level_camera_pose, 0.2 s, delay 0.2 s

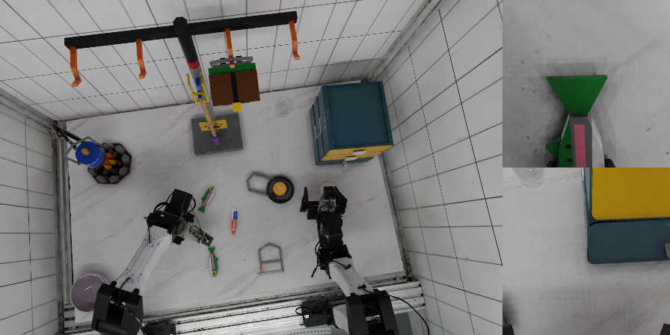R 230 1091 134, -1 46 89, 100 -1 2, 94. L -225 1148 18, 0 100 -2, -43 -2 -90, 27. Camera 1164, 0 98 19, 100 0 0
R558773283499546589600499502094 L444787255500600498457498410027

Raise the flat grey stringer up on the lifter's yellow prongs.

L443787255500600499457499410017
